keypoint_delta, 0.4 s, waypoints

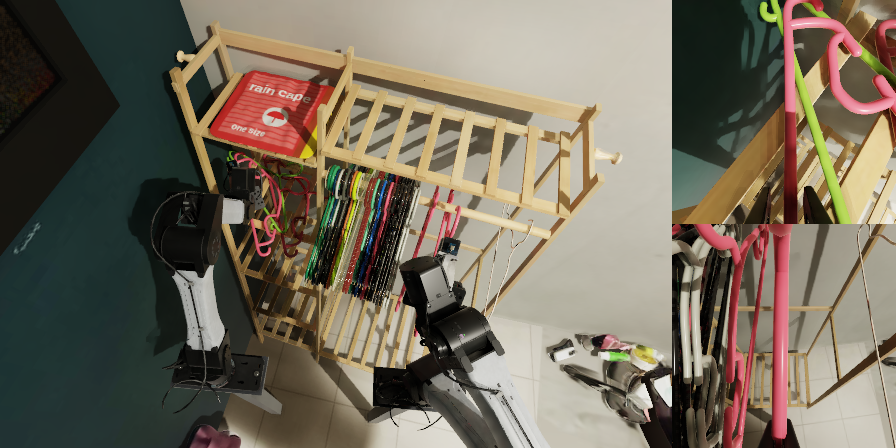R 213 707 293, 25 68 69, 94 -1 -34, 5. L -260 904 636, -21 71 68, 95 -3 32, 23. Camera 921, 1 86 51, 100 -1 0

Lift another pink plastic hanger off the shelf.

R500499500504500499495500502 L501500501478500492521499507
